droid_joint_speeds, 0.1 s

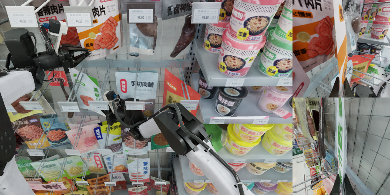R joints 40 162 106 52 -20 -1, 496 214 1284, 50 86 -6, 86 -51 -1, 5. L joints 12 99 74 23 74 0, 458 204 1588, 48 -88 -1, -88 -48 3, 4. Camera -104 13 1908, 73 0 -68, 0 -100 0

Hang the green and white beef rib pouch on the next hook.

[-0.04, -0.21, -0.40, 0.13, -0.61, -0.06, 1.00, 0.11, -0.22, -0.23, -0.03, 0.35, 0.04, 1.00]
